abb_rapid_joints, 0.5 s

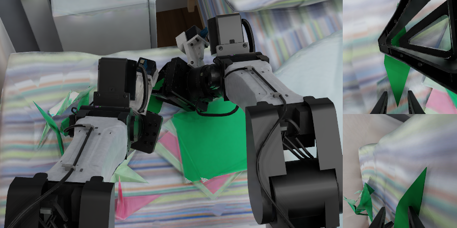R joints -5 138 98 -23 -46 25, 540 -64 25, 38 69 -62, -14 -62 -78, 33. L joints -16 125 83 -20 8 13, 480 -23 15, 41 -26 -87, -52 -85 1, 30. Camera 63 13 810, 47 -11 -87, -22 -98 0
T_ROB_R: MoveAbsJ [-4.7,137.8,98.3,-23.1,-45.7,25.4], vmax, fine, tool0;
T_ROB_R: g_MoveTo 33.4;
T_ROB_L: MoveAbsJ [-16.3,124.6,82.6,-20.0,7.9,13.2], vmax, fine, tool0;
T_ROB_L: g_MoveTo 30.1;

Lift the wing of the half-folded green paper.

T_ROB_R: MoveAbsJ [-4.5,138.3,98.3,-23.8,-44.4,25.4], vmax, fine, tool0;
T_ROB_R: g_MoveTo 33.5;
T_ROB_L: MoveAbsJ [-16.3,124.8,82.4,-18.9,7.9,13.2], vmax, fine, tool0;
T_ROB_L: g_MoveTo 25.3;
